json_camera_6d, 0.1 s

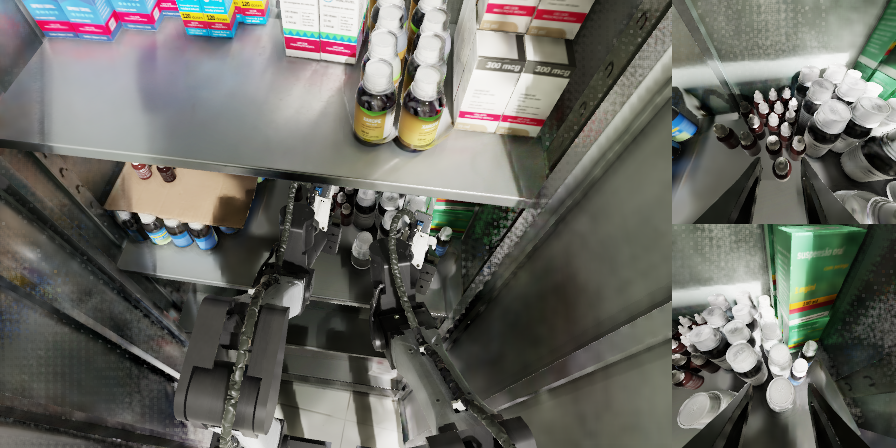R 144 40 803, 34 -47 81, 92 34 -19, 57. L -17 -25 875, 31 -52 80, 94 30 -16, 41. Camera 843, 0 -50 -87
{"right": {"position": [0.144, 0.040, 0.803], "rotation": [0.187, -0.812, -0.554, 0.920, 0.342, -0.191], "gripper": 0.057}, "left": {"position": [-0.017, -0.025, 0.875], "rotation": [0.154, -0.799, -0.582, 0.939, 0.301, -0.164], "gripper": 0.041}}

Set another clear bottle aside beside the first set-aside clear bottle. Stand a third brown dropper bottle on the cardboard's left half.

{"right": {"position": [0.142, 0.039, 0.808], "rotation": [0.184, -0.803, -0.566, 0.923, 0.340, -0.181], "gripper": 0.055}, "left": {"position": [-0.016, -0.026, 0.881], "rotation": [0.149, -0.793, -0.591, 0.939, 0.300, -0.166], "gripper": 0.040}}
